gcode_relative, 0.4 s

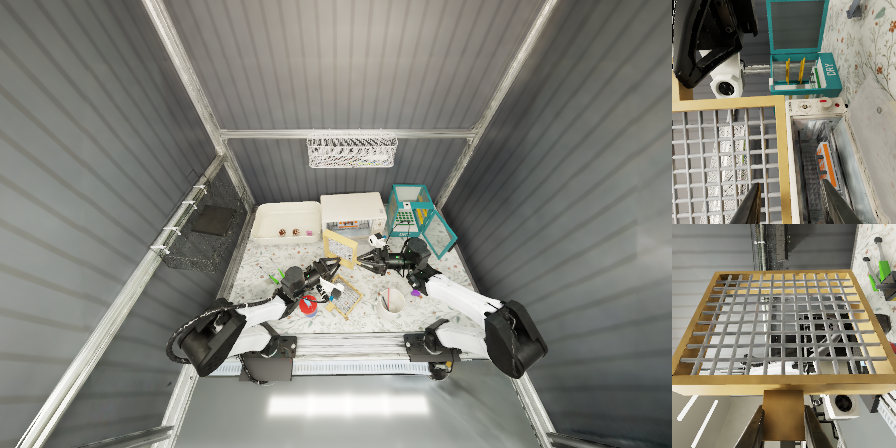R 217 -34 272, 4 100 -1, -1 -1 -100, 26. L 251 46 198, 56 -83 -2, -2 2 -100, 37. Camera -115 49 882, 63 0 -77, -1 -100 -1

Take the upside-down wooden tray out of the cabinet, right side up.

T1 G91 G1 X0.0 Y0.0 Z0.0 A0.0 B0.0 C0.0 S0.0
T2 G91 G1 X1.3 Y-1.9 Z-0.1 A0.0 B0.0 C0.0 S36.4
